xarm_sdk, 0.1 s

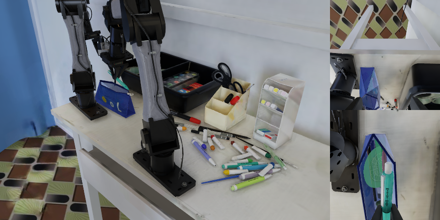R 104 175 125, -5 21 -98, 100 5 -4, 10. L 121 392 148, 2 -31 -95, 99 11 -1, 60. Camera -363 -685 530, 55 67 -50, 77 -63 0
right.set_servo_cartesian([104.0, 175.4, 125.0, -177.9, -12.1, 92.6])
right.set_gripper_position(96)
left.set_servo_cartesian([120.6, 392.1, 147.6, -179.5, 18.3, 96.2])
left.set_gripper_position(551)

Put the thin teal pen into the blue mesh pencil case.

right.set_servo_cartesian([95.4, 203.2, 135.1, -179.7, -16.7, 99.4])
right.set_gripper_position(1)
left.set_servo_cartesian([120.5, 392.2, 147.5, -179.5, 18.3, 96.1])
left.set_gripper_position(556)
